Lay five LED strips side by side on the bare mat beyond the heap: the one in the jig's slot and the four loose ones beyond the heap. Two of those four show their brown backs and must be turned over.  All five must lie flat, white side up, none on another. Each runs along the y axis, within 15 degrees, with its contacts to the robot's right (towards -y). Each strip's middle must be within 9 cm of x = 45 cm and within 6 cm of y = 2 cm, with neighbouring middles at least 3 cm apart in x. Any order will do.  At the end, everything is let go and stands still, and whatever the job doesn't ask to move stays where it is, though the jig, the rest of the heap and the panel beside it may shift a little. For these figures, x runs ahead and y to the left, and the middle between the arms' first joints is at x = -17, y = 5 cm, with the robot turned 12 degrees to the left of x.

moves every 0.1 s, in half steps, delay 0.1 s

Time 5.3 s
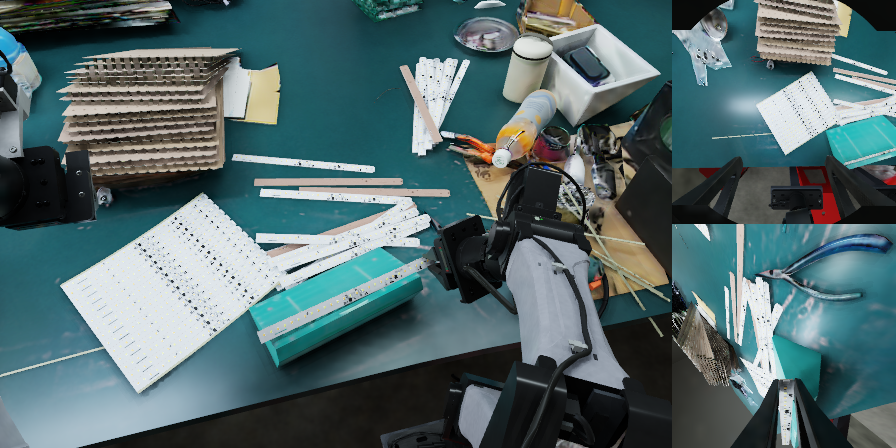C554 R534657353459578547533561428017 L422605332489587548598501522092

R541428690507516496500
R539456682498516497500
R533484674496516497500
R527496672496516497500
R521506674498516497500
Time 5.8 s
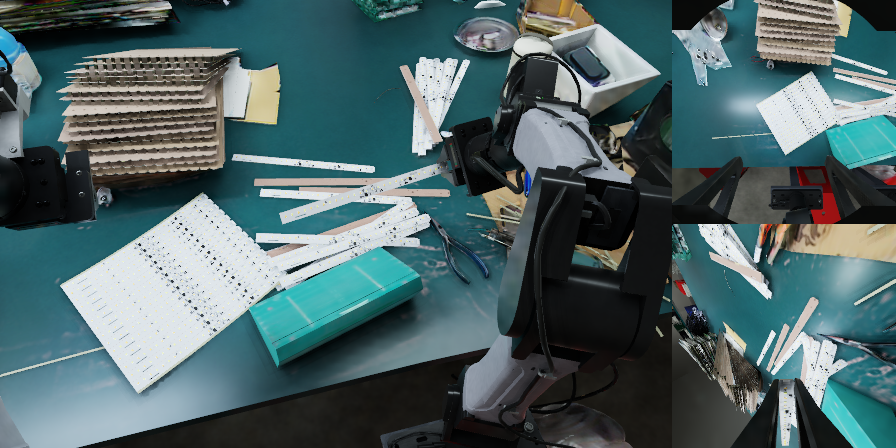C554 R542649390465579551527560425016 L422605332489587548598501522092

R516510677503516496500
R506512675507516496500
R500514674509518495500
R491520672511518496500
R484524673514520497500
